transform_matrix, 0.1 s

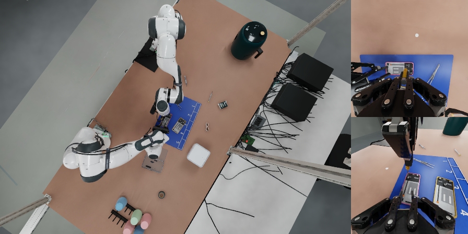R 363 -107 43, -26 66 -71, 93 37 0, 30. L 339 -24 105, 0 0 -100, -14 99 0, 14. Camera 513 -136 1423, -7 10 -99, 84 54 0
right matrix: -0.261 0.929 -0.262 0.363 0.655 0.370 0.658 -0.107 0.709 0.000 -0.706 0.043; gripper: 0.030
left matrix: -0.990 -0.141 0.001 0.339 -0.141 0.990 0.001 -0.024 -0.001 0.001 -1.000 0.105; gripper: 0.014

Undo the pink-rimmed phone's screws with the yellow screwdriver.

right matrix: -0.259 0.930 -0.260 0.365 0.660 0.367 0.656 -0.106 0.705 -0.001 -0.709 0.028
left matrix: -0.987 -0.160 0.001 0.340 -0.160 0.987 0.001 -0.023 -0.001 0.001 -1.000 0.100; gripper: 0.000
